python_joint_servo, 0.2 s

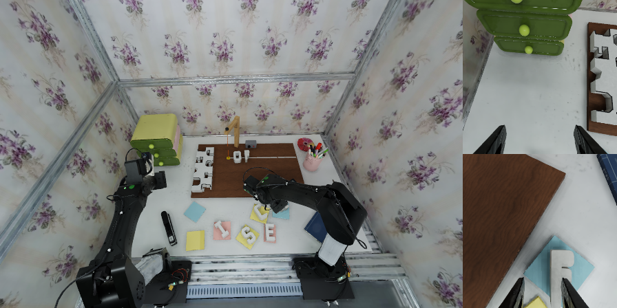R joints 45 101 65 -62 33 108, 258 -176 74, 31 -47 -83, -87 -50 -4, 36. L joints 11 65 51 -32 2 2, 323 361 186, 70 10 -71, 14 -99 0, 68. Camera -124 35 866, 64 0 -77, -2 -100 -2
right.servo_j([0.779, 1.761, 1.129, -1.081, 0.580, 1.891])
right.gripper.move(0.036)
left.servo_j([0.191, 1.127, 0.888, -0.550, 0.027, 0.037])
left.gripper.move(0.068)

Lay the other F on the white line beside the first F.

right.servo_j([0.792, 1.732, 1.113, -1.161, 0.570, 1.937])
